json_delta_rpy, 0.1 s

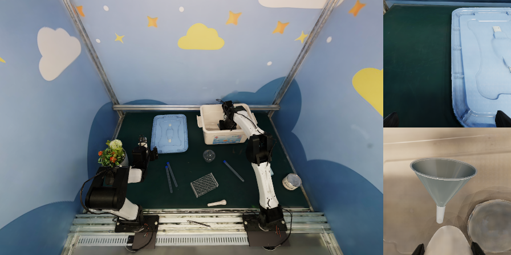R 528 -179 64, 24 6 -97, 1 -100 -6, 43. L 382 312 70, 87 9 -48, 10 -100 -1, 96. Camera -119 50 884, 64 -1 -77, -1 -100 0

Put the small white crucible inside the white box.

{"right": {"position": {"x": -0.2, "y": -0.6, "z": -0.6}, "grip": 0.39}}
